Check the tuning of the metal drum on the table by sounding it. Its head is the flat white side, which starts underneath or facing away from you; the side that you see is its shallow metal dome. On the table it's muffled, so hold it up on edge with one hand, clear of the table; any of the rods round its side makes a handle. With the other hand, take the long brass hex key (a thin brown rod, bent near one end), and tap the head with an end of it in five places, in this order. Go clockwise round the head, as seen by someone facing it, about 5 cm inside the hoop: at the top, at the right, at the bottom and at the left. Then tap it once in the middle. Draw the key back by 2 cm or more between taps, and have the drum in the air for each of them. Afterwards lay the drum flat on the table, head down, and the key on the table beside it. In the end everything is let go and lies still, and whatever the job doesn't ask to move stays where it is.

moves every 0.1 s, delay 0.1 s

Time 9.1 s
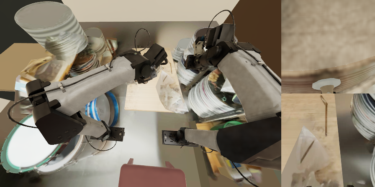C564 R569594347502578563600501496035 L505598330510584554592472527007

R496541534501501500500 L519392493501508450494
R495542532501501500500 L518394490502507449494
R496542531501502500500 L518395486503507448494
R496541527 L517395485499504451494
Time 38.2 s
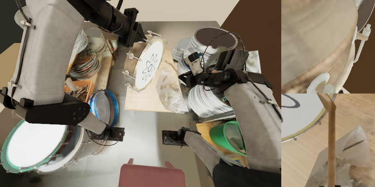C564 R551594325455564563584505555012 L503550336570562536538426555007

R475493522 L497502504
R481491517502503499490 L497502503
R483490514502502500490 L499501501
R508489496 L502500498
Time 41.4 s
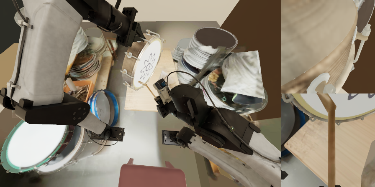C564 R516595291456567560581500559012 L502549337567564539540425553007

R533485484505504503490 L504501499497501497493
R546485484505502503490 L505501498497501497493
R546485493506500504490 L503502500
R536490511505496502490 L501503502
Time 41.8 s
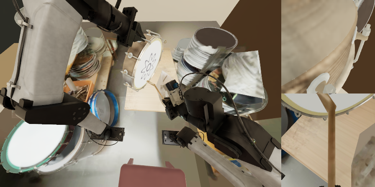C564 R529594289462566565587501550012 L502549336568563537538426555007

R523491522505489502490 L500504503
R507489531506484502490 L500504503
R497489537506482501490 L500504503
R482487536507485501490 L500504503
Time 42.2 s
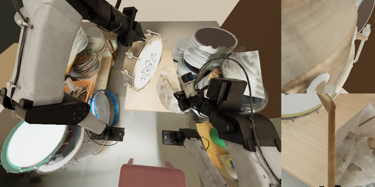C564 R542595297466568566590503543012 L503549336569563537538426555007

R474487534507490501490 L500504503
R469488525506494501490 L500504503
R472490520504499500490 L500504503
R481491516502503500490 L500504503
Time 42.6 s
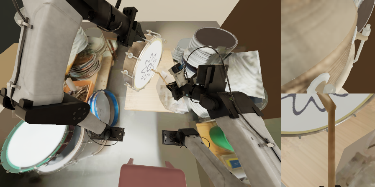C564 R533595310456566561582502557012 L502549336568563537538426555007

R485489513503503501490 L501503502
R510488496504503502490 L505502498498502498493
R534487479504502502490 L507501496497503497493
R544486470505500501490 L507501496497503497493
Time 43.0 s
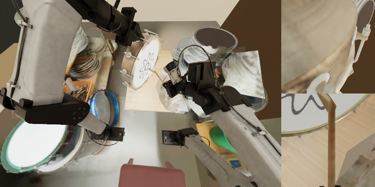C564 R532596312458568561584503554012 L501549337566564540538426555007

R536485470508495501490 L505502498498502498493
R515487481509491500490 L503503500
R499485492510489500490 L501504501
R491486497509490500490 L501504502
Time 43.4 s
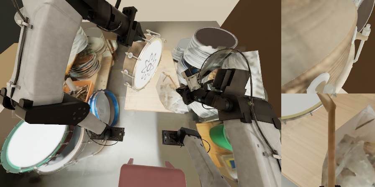C564 R546595304461568562587505549012 L502549336569562537538426555007

R493488498507494500490 L501504502
R496489498505496500490 L501504502
R497490498505497500490 L501504502
R497490498505497500490 L501504502
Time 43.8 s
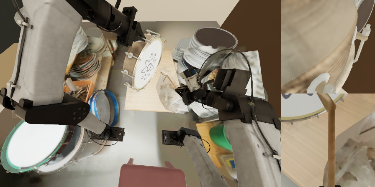C564 R544595303458566562584504554012 L502549336569562537538426555007

R497489499505498500490 L501504502
R497490499505498500490 L501504502
R498490499505498500490 L501504502
R498490499505498500490 L501504501
R498490499505498500490 L501504502
R498490499505498500490 L501504502
R498490499504498500490 L501504501
R497490499504498500490 L501504502
R497490499505498500490 L501504502
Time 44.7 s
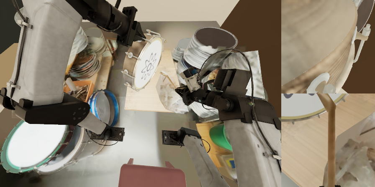C564 R544594303457566562584504554012 L502549336569562538538425555007

R498489499505499500490 L501504502
R498490499505499500490 L501504502
R498491499504499500490 L501504502
R498491499504498500490 L501504502
R498491499504499500490 L501504501
R497490499505499500490 L500504501
R498490499505499500490 L500504501
R498491499504499500490 L500505501
R498491499504499500490 L500505501
R503494507504500500490 L499505501
R508497514504501500490 L499505501
R519504532504503499490 L500505501
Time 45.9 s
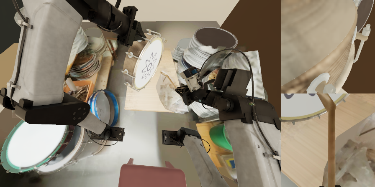C564 R545594304458565563584503554012 L503549336569562538537425555007

R528513546501505499490 L500505501
R531521557499506499490 L497506504
R532522561499507499490 L495506506499499502493
R530518564500509498490 L491508511499498502493
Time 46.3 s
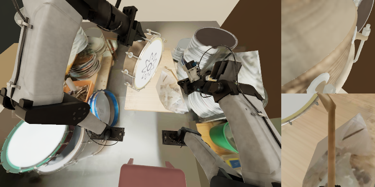C564 R554602321462567563587504549012 L503549336569562538537425555007

R529515567501510498490 L487509516499497502493
R524517569500511498490 L482511523500496503493
R519519570499512499490 L478513528500496503493
R510519572498512499490 L477515531500496504493
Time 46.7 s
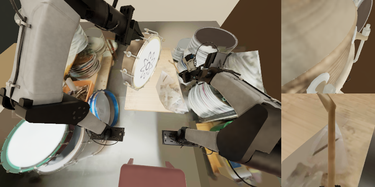C564 R563610342468568566591503541012 L500548338568562539536425556007

R506518574498512499490 L479515532500496504493
R501517576499512498490 L480513531501497503493
R499517576500513498490 L480509528502497503493
R498519574500513498490 L480507527502497502493
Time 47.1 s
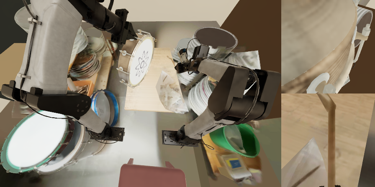C564 R564622370476572565595503531012 L493553347563564543534427559007

R498521572500513498490 L480505527503498502493
R499526561501512499490 L480506528503498502493
R499531549501510499490 L480507528503498503493
R501534529501507499490 L480509528503498503493
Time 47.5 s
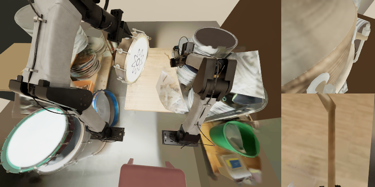C564 R563634392484574565598502522012 L487555354560565546533427560007

R502534515502505499490 L479509527503497503493
R501526507502503499490 L479510526503497503493
R500524501 L479511526503497503493
R498521497 L479511527503497504493
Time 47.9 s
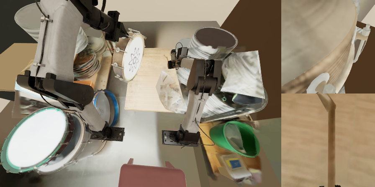C564 R563644398487573567598501517012 L482558361558565549532427561007

R498518496 L478513527503497504493
R498510497499501500519 L484517521503497505493
R498509496498501500519 L489519515503498506493
R498501495498501500514 L495526506501498508494
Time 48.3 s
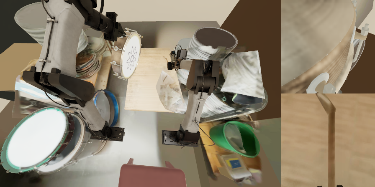C564 R564648398488572568599501517022 L477561369555564554530425559007

R498491495 L497530497497498509493
R501468490500501500500 L501528490497497511493
R504444488 L504519485499497512493
R511423480505503499500 L510526482498497516494
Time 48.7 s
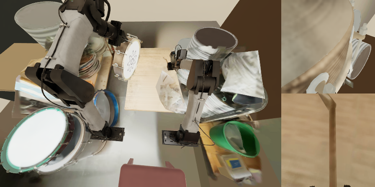C564 R563648395487576564599502517030 L479570372551567554534427559007

R518406478511504499500 L512537483496496519494
R525406469512505499500 L524548479497495526494
R530416461511506500500 L532559475496494532494
R527428454509506500500 L537563473498493537494
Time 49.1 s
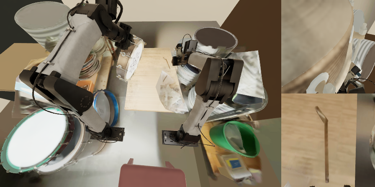C564 R568624388490571569599501513030 L490572366543569558545428553007

R523433452509505500500 L535565474500492538494
R518433450509504500500 L530566476502491538494
R517432449510504500500 L527566478504490539494
R515432448510504500500 L523568482507488540494
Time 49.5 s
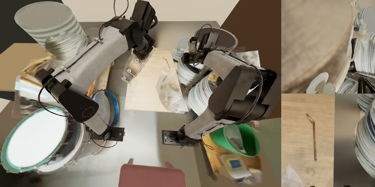C564 R577604373496566575600500506030 L510579355528572563565437543007

R513433448510504500500 L520571488510487542493
R511435448509504500500 L513573492513486543493
R510437448509504500500 L509572494515486544493
R509439449509504500500 L505573495517486544493
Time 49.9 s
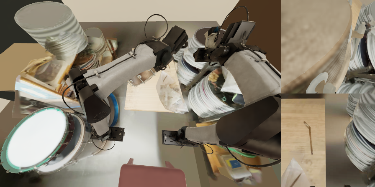C564 R582584356500561580600500499030 L529590347513570571579450535007

R508438451510503500500 L502572496519486545494
R505445463510502499500 L498572499521486545494
R502452473510501498500 L495569501523486545494
R498469485507499498500 L491568503525487545494
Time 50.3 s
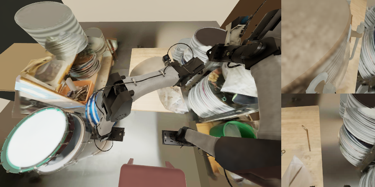C564 R586569342504556583600502493030 L542607341497562579591468528007

R497481491505499499500 L488566504526487544494
R497485494504499499500 L483560505527488543494
R498486494504499498500 L480553505527489541494
R498486494504499498500 L475540505525491537494
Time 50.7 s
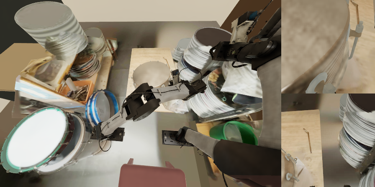C564 R586566341504555584600502494030 L550625338484550585596486526007

R498486494504499498500 L472530506524492534494
R498486494504499498500 L471525506522493533494
R498486494504499498500 L471525507522493534494
R499486494504499498500 L470522506521493533494
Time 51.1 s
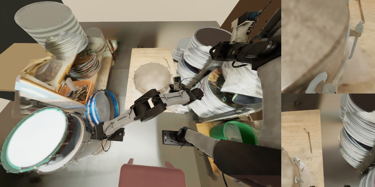C564 R586566340504555584600503494030 L553637337477540589596496526007

R499486494504500498500 L469519505521494532494
R498486495504500498500 L469511505520494529494
R498486495504499498500 L467507504518494528494
R498486495504499498500 L468505505518494527494
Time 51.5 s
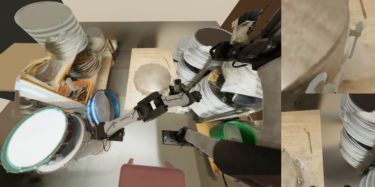C564 R586566340504554584600503494030 L554642338475536590596500527007

R498486495504499498500 L468504505518495527494
R498486495504500498500 L468505505518495527494
R498486495504500498500 L467505505518495528494
R499487495503500498500 L467505505518495528494
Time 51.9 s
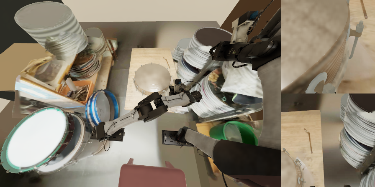C564 R586566340503554584600503494030 L554642338474536590596500528007

R499488495503500498500 L467505505518495528494
R499488496503500498500 L467505505518495528494
R499489496503500498500 L467505505518495528494
R499489496503500498500 L467505505518495528494
R499489496503500498500 L467505505518495528494
R499489496503500498500 L468504504518495527494
R499489496503500498500 L469503504518496526494
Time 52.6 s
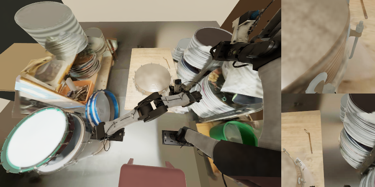C564 R586566340504554584600503494030 L553642338474535590596500528007

R499490496503500498500 L473502505517497525494
R500493498 L474503504514497525494
R501496499 L475503504511497524494
R501499501 L476503504511497523494
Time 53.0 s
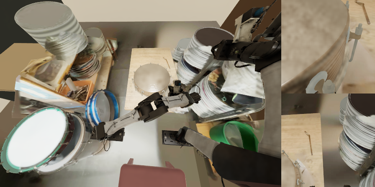C564 R585563339504552585600502494030 L552642338472530591596500530007

L477503505510497523494
L477503505511497523494
L478503505511498523494
L478503505510498523494
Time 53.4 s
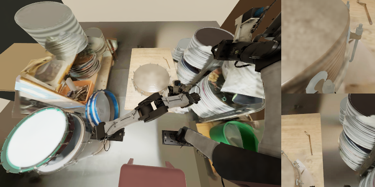C564 R585563339504552585600502494030 L552642337471529591595501530007

L477503504510498524494
L478503505509498523494
L478503505509498523494
L478503504509498523494
L487502502506499514514
L496500500502500505511
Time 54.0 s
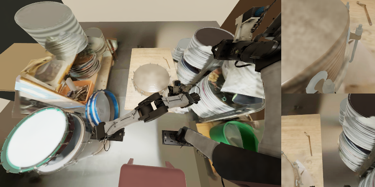C564 R585563339504551586600501494030 L552641338471528591595501530008

L496500497502499505509
L495500494501499505500
L500497486503499504500
L500500479503499504500
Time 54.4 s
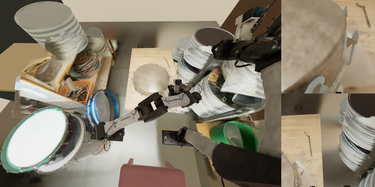C564 R585563339504551586600501494030 L552638337470530591595503530017

L506495473505502502505
L509494468505506502505
L506485472505514505506
L503468477505521506500
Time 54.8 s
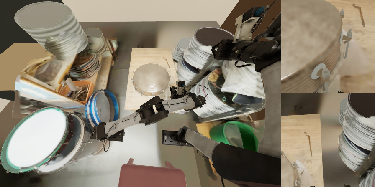C564 R585563339504551586600501494030 L555636330475530592596497527022

L492454484503522516500
L486460489502520525500
L486491491500513528500
L486517492498507529500
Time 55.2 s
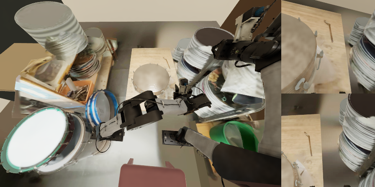C564 R585563339504551586600501494030 L559618327498524597598483506025

L488524494498503522500
L489520495500500515500
L489519495500499512500
L489518495500499511500
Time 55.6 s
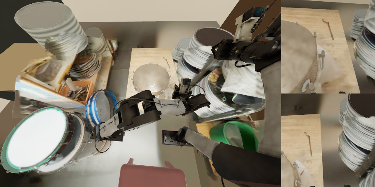C564 R585563339504551586600501494030 L558619326501526597600496501025

L489517495500499510500
L489517495501498510500
L488517495501498510500
L489517495501498510500
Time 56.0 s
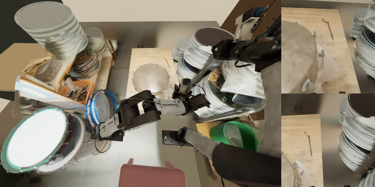C564 R585563339504551586600501494030 L558619326501526596600496500025

L488517495501498510500
L488517495501498510500
L488517495501498510500
L488517495501498510500
L488517495501498510500
L490514496501498508500
L494509497501498505500
L496507498501499504500
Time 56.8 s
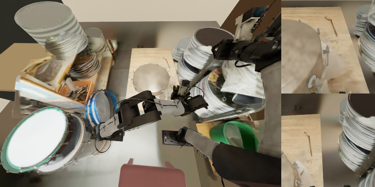C564 R585563339504551586600501494030 L556621325499527596600502500025

L497506499
L498506499
L498506499
L498505499
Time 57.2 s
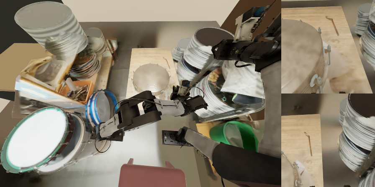C564 R585563339504551586600501494030 L556622325499527596600504500025

L498506499
L498505499
L498505499
L498505499
L498505499
L498505499
L499505499
L499505500
L499505500
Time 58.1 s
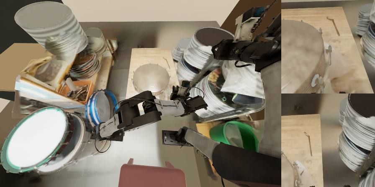C564 R585563339504551586600501494030 L555621325498526597600504501025

L499506500
L500506500
L500505500
L500505500
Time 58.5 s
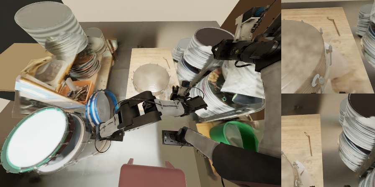C564 R585563339504551586600501494030 L555622325498526597600505501025

done
